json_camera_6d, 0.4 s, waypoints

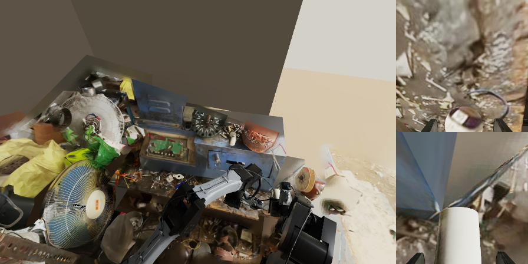R 356 301 908, 10 -15 98, 99 5 -10, 62. L 154 304 914, -1 59 80, -40 73 -55, 50. Camera 902, -3 -68 -73
{"right": {"position": [0.356, 0.301, 0.908], "rotation": [0.034, -0.987, -0.158, 0.994, 0.050, -0.096], "gripper": 0.062}, "left": {"position": [0.154, 0.304, 0.914], "rotation": [0.915, 0.329, -0.233, -0.403, 0.734, -0.547], "gripper": 0.050}}

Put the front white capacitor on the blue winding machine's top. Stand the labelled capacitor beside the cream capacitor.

{"right": {"position": [0.357, 0.300, 0.910], "rotation": [0.039, -0.987, -0.156, 0.994, 0.055, -0.094], "gripper": 0.061}, "left": {"position": [0.148, 0.306, 0.918], "rotation": [0.921, 0.319, -0.223, -0.389, 0.731, -0.560], "gripper": 0.050}}
